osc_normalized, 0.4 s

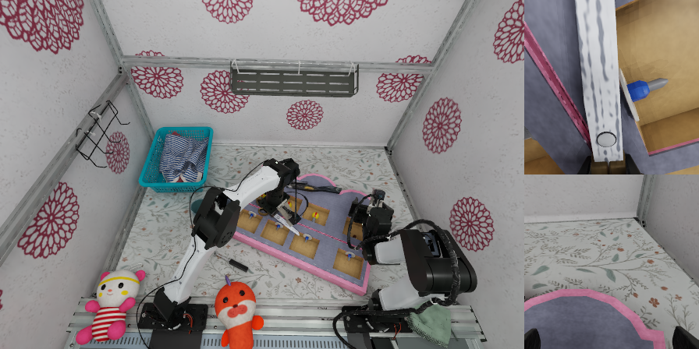R 368 -354 99, 92 -28 -26, -27 -96 6, 92. L 346 2 55, 0 0 -100, -72 70 0, 22. Camera -147 49 876, 64 0 -77, 1 -100 1

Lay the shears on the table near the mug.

[0.000, 0.000, 0.000, 0.000, 0.000, 0.000, -1.00, 0.007, 0.005, 0.009, 0.015, 0.001, 0.000, 0.72]
